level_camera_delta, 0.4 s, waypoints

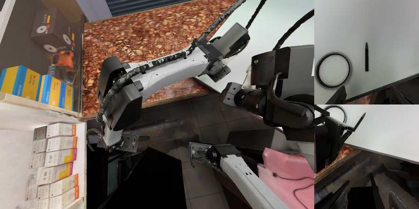R 249 358 141, 20 87 46, 91 0 -40, 56. L 244 410 284, 54 77 34, 54 0 -84, 58. Camera 559, -6 95 30, 100 6 0

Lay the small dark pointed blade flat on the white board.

done
